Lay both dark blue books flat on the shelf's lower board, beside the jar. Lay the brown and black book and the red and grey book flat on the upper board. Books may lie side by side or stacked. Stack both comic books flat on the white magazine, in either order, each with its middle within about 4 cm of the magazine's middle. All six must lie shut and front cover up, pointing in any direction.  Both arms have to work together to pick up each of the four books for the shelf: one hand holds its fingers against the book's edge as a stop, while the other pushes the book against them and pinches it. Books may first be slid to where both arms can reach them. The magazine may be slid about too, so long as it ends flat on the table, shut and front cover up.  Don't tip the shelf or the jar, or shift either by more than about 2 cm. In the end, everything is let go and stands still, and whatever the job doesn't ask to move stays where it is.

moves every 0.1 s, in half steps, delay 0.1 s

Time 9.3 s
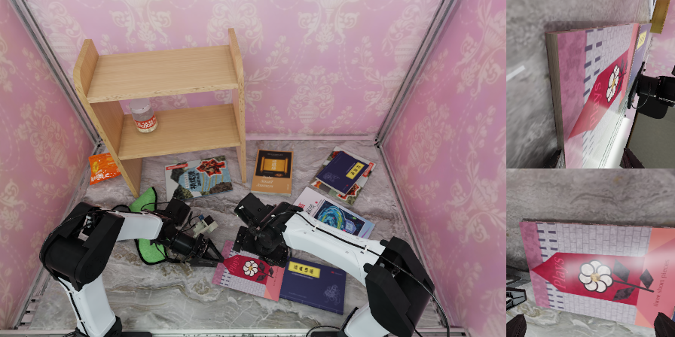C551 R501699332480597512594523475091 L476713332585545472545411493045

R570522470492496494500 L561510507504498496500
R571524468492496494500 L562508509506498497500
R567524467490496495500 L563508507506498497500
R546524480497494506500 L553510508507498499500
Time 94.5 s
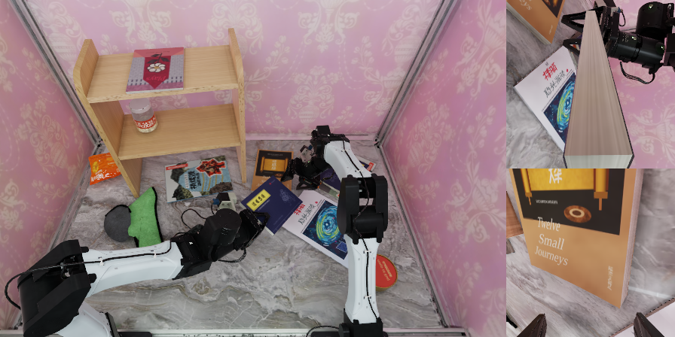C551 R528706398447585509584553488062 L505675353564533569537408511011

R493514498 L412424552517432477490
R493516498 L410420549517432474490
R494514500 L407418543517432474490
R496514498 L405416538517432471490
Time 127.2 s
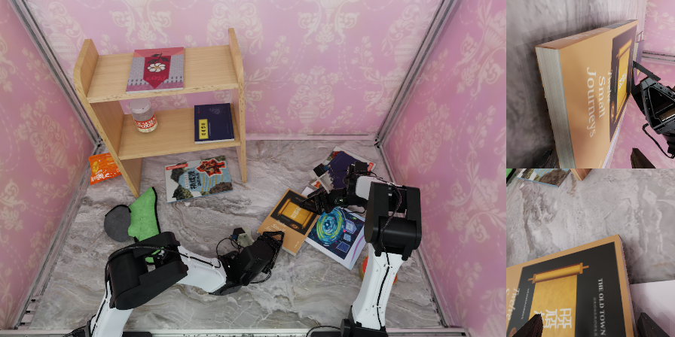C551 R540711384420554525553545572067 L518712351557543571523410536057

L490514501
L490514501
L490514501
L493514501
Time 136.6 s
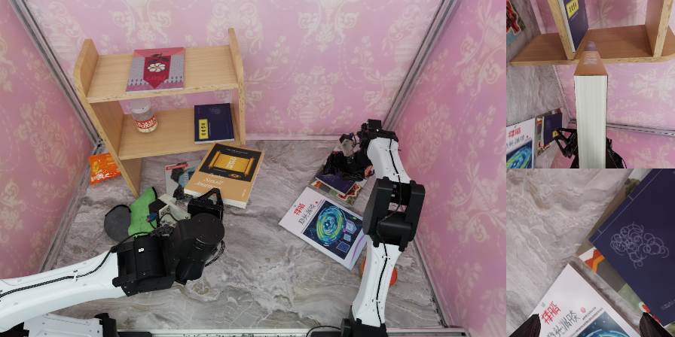C551 R564698401462589526592539502070 L475636343516522596511403520015

R550482495498540474500 L424468482500486524490
R550480495500540476500 L427470482500486524490
R553478496501540475500 L429470481500486521490
R553478496501540475500 L430470482499488520490
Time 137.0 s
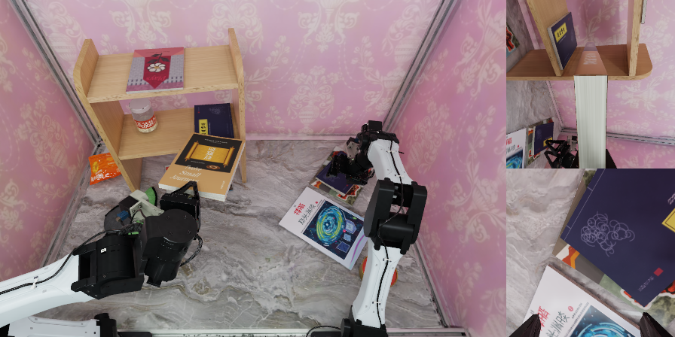C551 R569699399475593526594530483070 L463624340511518598508402517015

R551480494503540476500 L434472484499488520490
R551480491504540475500 L438468486501490516490
R554480489504542475500 L444466486501492513490
R556476490504542475500 L451468488501494513490
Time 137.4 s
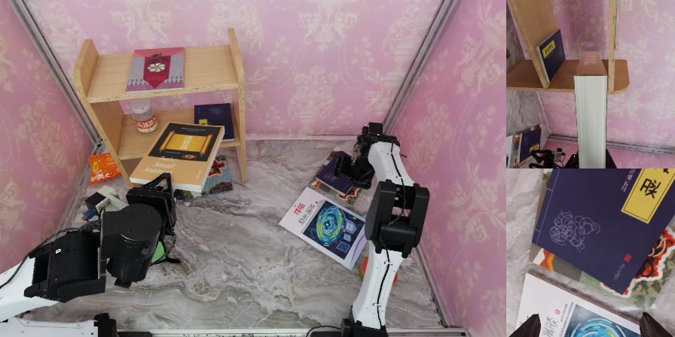C551 R574700396486596526592522467070 L452613337508514599502401514015

R556478487504542475500 L458462498499494511490
R556482482504542475500 L464458508501492513490
R555484480504540475500 L472462514499494514490
R550498469500538476505 L478476539496488522490
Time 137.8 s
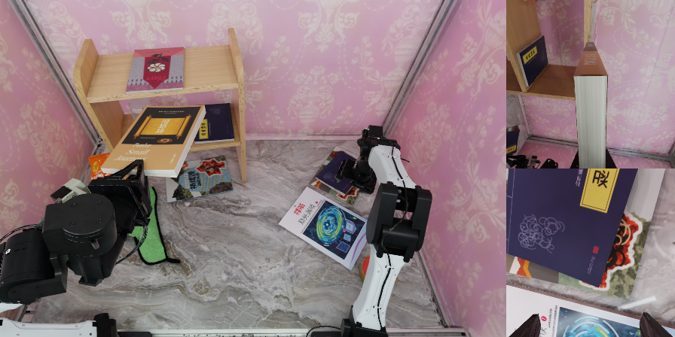C551 R578702393497597524587514452070 L443600336506508599491401509015

R545510457497534479505 L486490562494486529490
R539516451494530481500 L499504571493486534490
R531524456489522485500 L506510578491492532490
R524530464486514488500 L511508584490498525490
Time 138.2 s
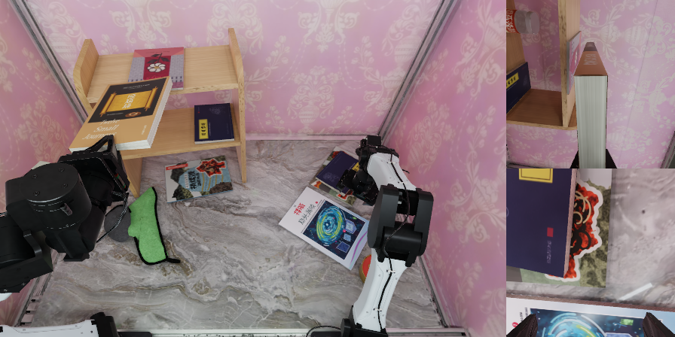C551 R580707385503599517582507443075 L434593342492506600490401505015

R517538465482508492500 L505502589493500519490
R517534471483506493500 L512504567495504515490
R516524482488504492500 L523510573495510512490
R516512491493504493500 L534518588494514511490
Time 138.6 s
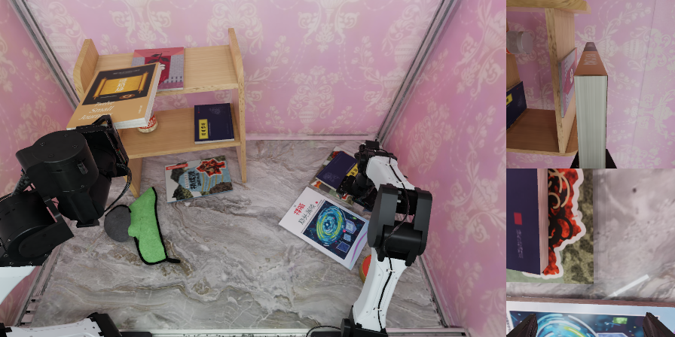C551 R580711382503599512581504441075 L430591353485506599494400505015

R517500501498502491500 L538522611492516512490
R515498502498502491500 L542528594491516511490
R515498502499502493500 L541530593491518511490
R515498502499502493500 L532528592494516508490
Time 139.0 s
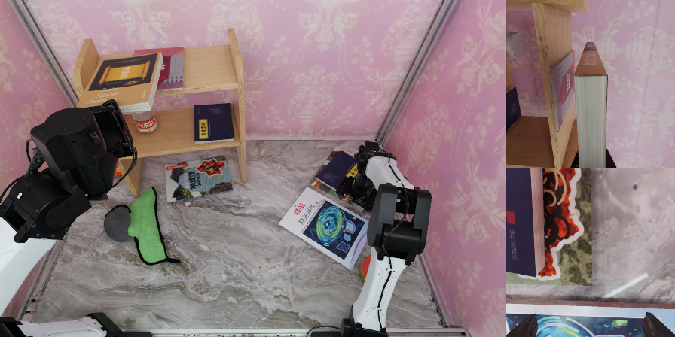C551 R580712382503599511581504441075 L430592364485506599495400506015

R515498502500502492500 L522526604497514508490
R515498502500502492500 L523524585497512508490
R515498502499502493500 L522526588494512508490
R516500499498502491500 L518522592495510507490
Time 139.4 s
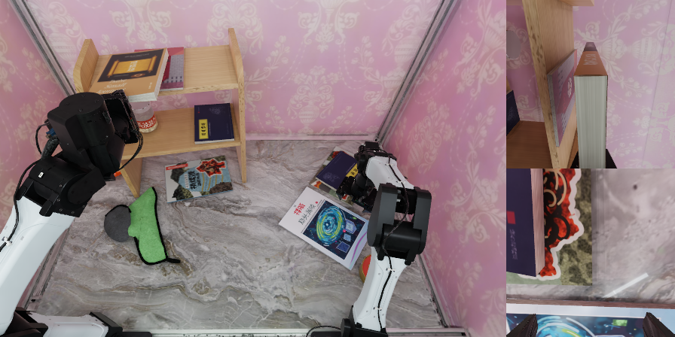C551 R581712382504599511581504441075 L429595377487508599496400507015

R514500501499502493500 L507522604497508506490
R511500501 L510526585495506507490
R507500499 L514528587495508507490
L514524593497508506490
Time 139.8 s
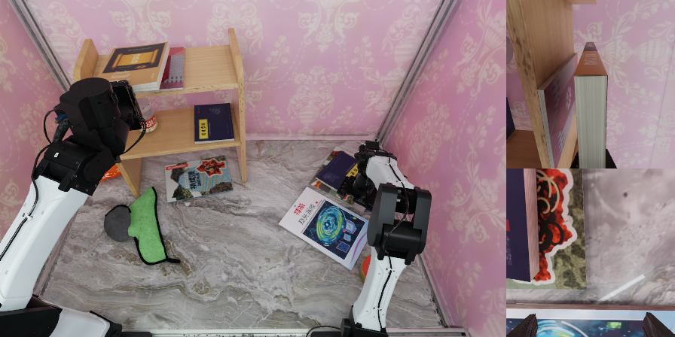C551 R582711382506599511580501441075 L427597387486508599496400508015

L508518601500506506490
L504528594496504504490
L506538581493504504490
L510562559480506505490
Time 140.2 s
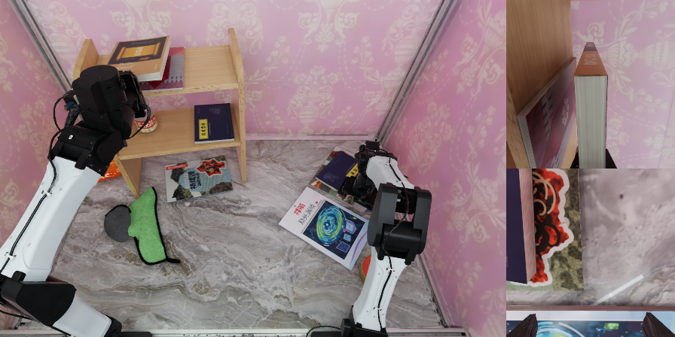C551 R582711382507599510580500440075 L426598399484509598496400508015

L511584542470508506490
L511578533457508509527
L510570529448508514527
L514560528452512530525
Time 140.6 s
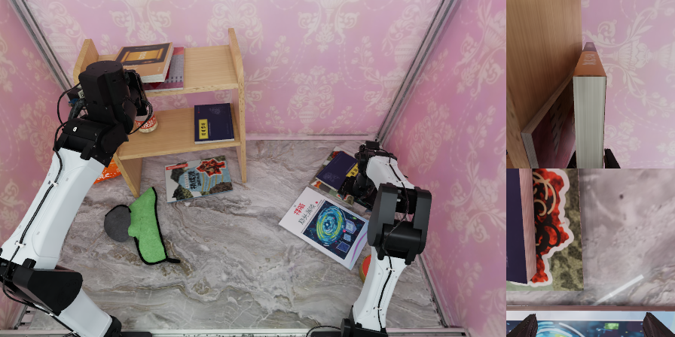C551 R583711382507599511580501440075 L426599402485513598497401513030

L519586524451514547500
L524608524449518560505
L530606527450520564500
L528600528451520565505
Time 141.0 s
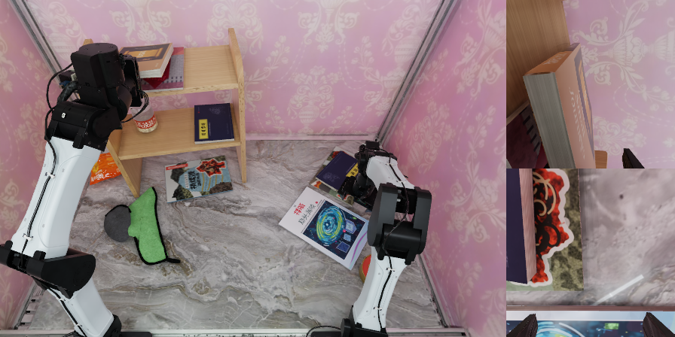C551 R583711382507599511580501440075 L426595402486518597513403520047

L527600527453520567500
L528608526451520565505
L527612524450520567500
L526604511452518560500
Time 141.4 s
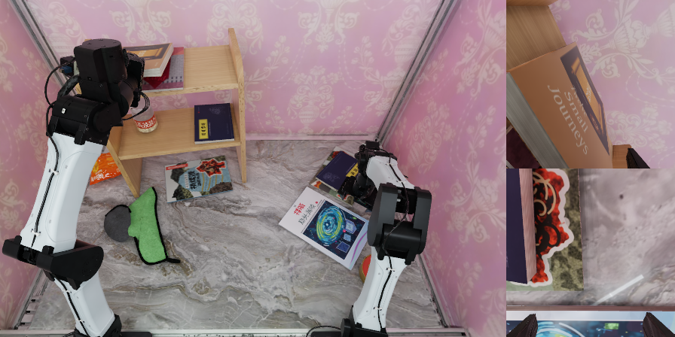C551 R583711382507599511580501440075 L427595402487522597534409525052

L526596498453516553500
L519582488461512538500
L512568484470508524500
L509584495467504517500
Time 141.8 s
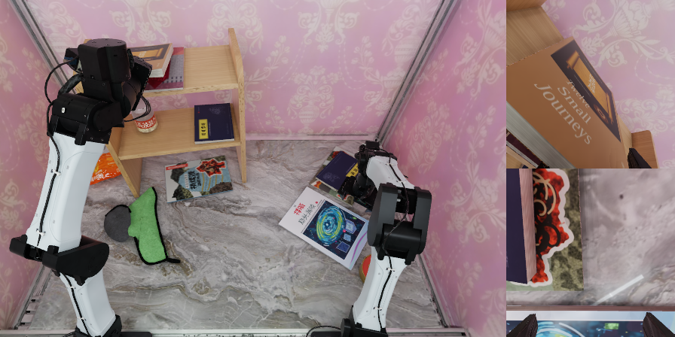C551 R583711382507599511580501440075 L430597400488527596550419529053

L511590498464504514500
L511578488470504511500
L508572476473502509500
L504566469474502507500
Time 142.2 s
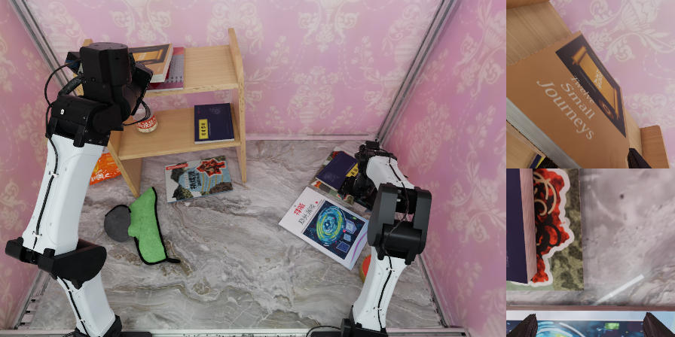C551 R582711382507599511580501440075 L430599398488530595552421532053

L503548470481502506500
L504546478484502506500
L508564488478502509500
L516582499473502511500
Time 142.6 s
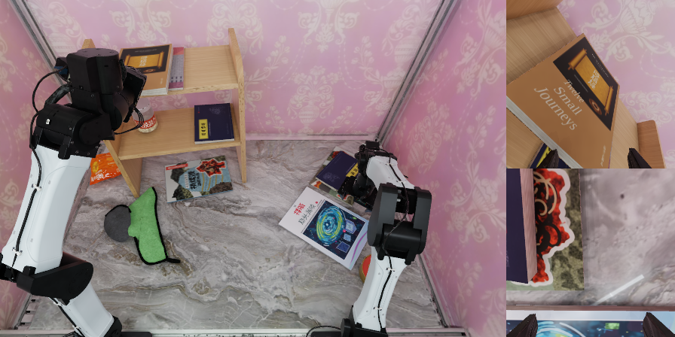C551 R582711382507599511580501440075 L428596389488527595550419529053

L518590505468504513500
L518592502468504513500
L514588498468504513500
L513582499471504513500
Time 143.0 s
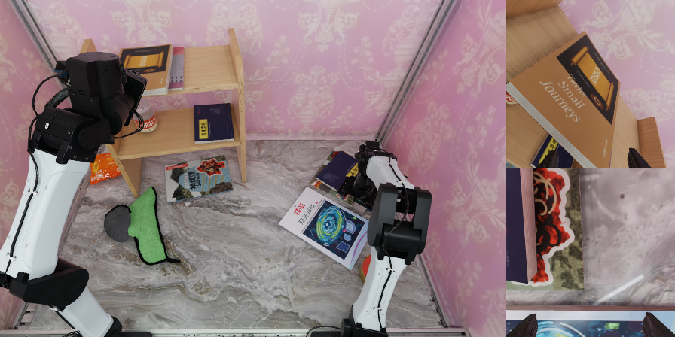C551 R582711382507599511580501440075 L429598388489529595551420531053

L511578503471502513500
L512580511471502513500
L515584514471502513500
L513584515470504511500
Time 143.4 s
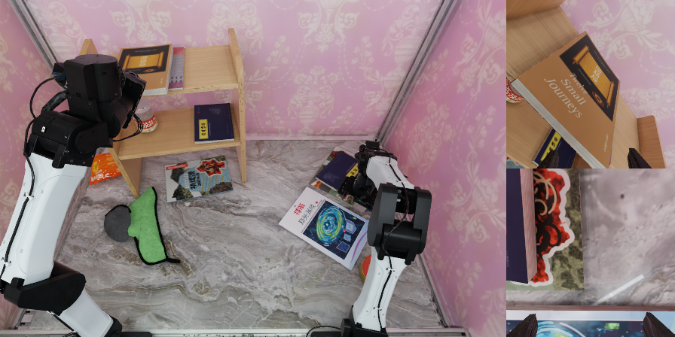C551 R582711382507599511580501440075 L429597387488528595551419530053

L513584515470504511500
L511576512473504511500
L511572512474504510500
L511558509478504509500
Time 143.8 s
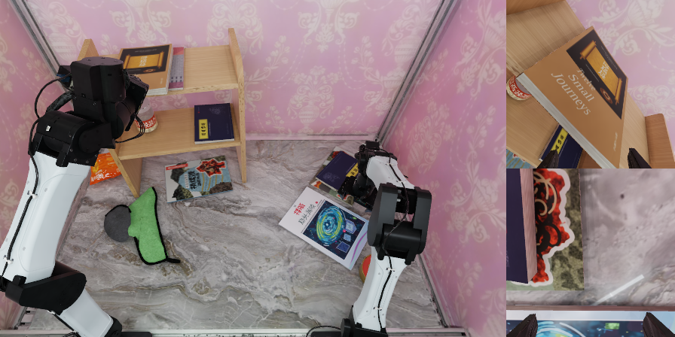C551 R582711382507599511580501440075 L430603388488534593553423535053

L508534503486502505500
L503512497494502503500
L499496496
L497486494
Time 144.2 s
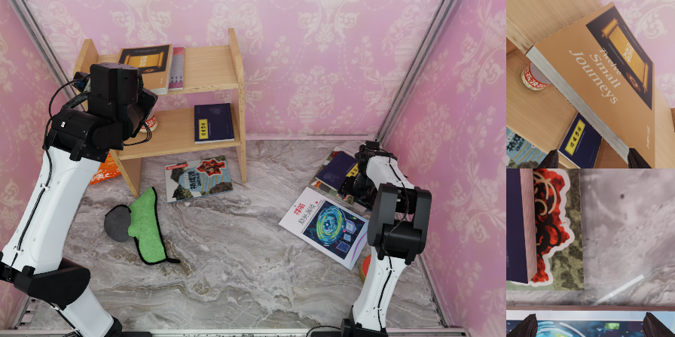C551 R582711382507599511580501440075 L431609389488541590556428541053

L496486496
L496486496
L496486496
L496486496
L496486496
L496486496
L496488496
L497490497
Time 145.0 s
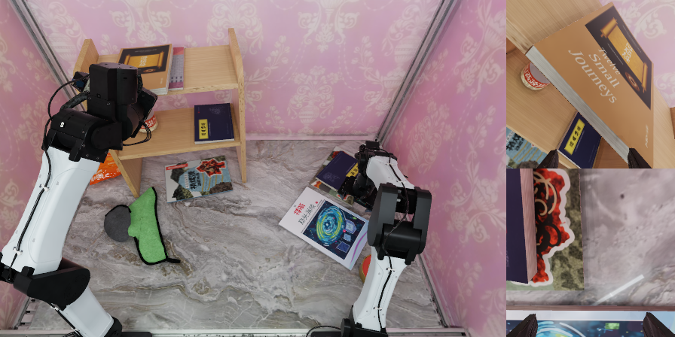C551 R582711382507599511580501440075 L431608388488541591555427540053

L500494500
hold
L501500504
L501502504
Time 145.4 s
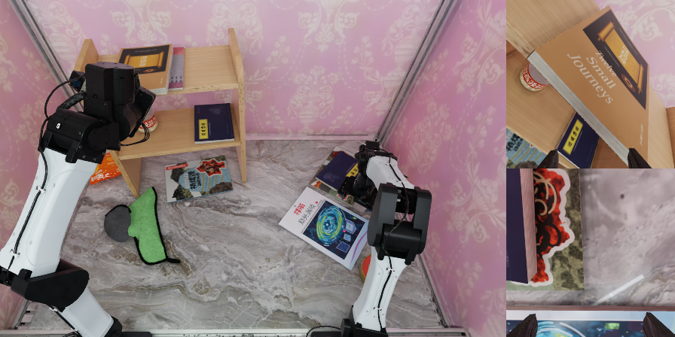C551 R582711382507599511580501440075 L431607388488540591555426539053

L501502504
L500504503
L500504503
L500504503
L501506501
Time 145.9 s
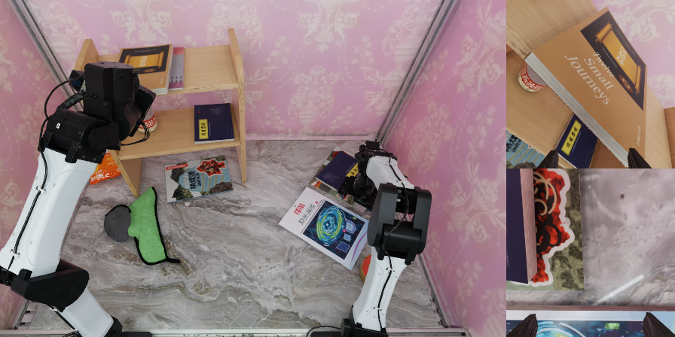C551 R582711382507599511580501440075 L431607388489539591555426539053

L500506503
R500518506501502499500 L527512503503510492500
R498536510 L552518504507520481500
R497540506 L568538503504526478500
R496542498 L575540502505528476500
R496534493 L571538504505526476500
